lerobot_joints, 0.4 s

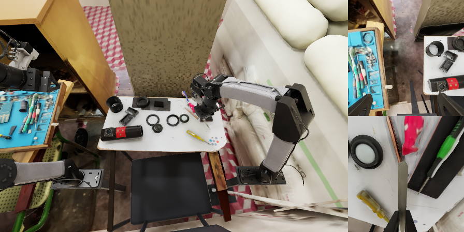R joints 42 111 85 -62 0 15, 273 -166 71, 1 2 -100, 44 -90 -1, 10. L joints 11 76 98 -84 6 12, 274 451 313, 47 0 -88, -3 -100 -2, 92. Camera -88 -1 727, 49 -2 -87, -2 -100 2
{"right_j1.pos": 41.6, "right_j2.pos": 111.0, "right_j3.pos": 84.6, "right_j4.pos": -61.7, "right_j5.pos": 0.5, "right_j6.pos": 15.3, "right_grip.pos": 10, "left_j1.pos": 11.5, "left_j2.pos": 75.9, "left_j3.pos": 98.3, "left_j4.pos": -84.2, "left_j5.pos": 5.9, "left_j6.pos": 11.8, "left_grip.pos": 100}

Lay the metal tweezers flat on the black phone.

{"right_j1.pos": 32.9, "right_j2.pos": 116.5, "right_j3.pos": 91.3, "right_j4.pos": -63.2, "right_j5.pos": 0.4, "right_j6.pos": 21.0, "right_grip.pos": 6, "left_j1.pos": 11.5, "left_j2.pos": 75.9, "left_j3.pos": 98.3, "left_j4.pos": -84.2, "left_j5.pos": 5.9, "left_j6.pos": 11.8, "left_grip.pos": 100}
